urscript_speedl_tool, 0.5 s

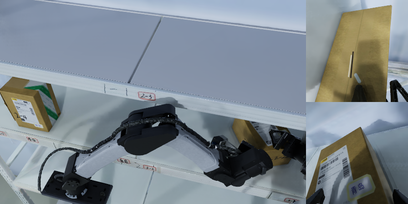R 436 727 561, -22 36 91, 87 49 2, 93. L 327 751 533, 52 36 78, 28 -93 25, 0. Camera 828, 0 71 71, 100 0 0

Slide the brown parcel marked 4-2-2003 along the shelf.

speedl(in_tool([-0.066, -0.109, -0.001, -0.02, -0.10, 0.24]), a=5) # right
rq_move(0) # right
speedl(in_tool([0.099, -0.044, -0.093, 0.09, -0.04, 0.04]), a=5) # left
rq_move(255) # left
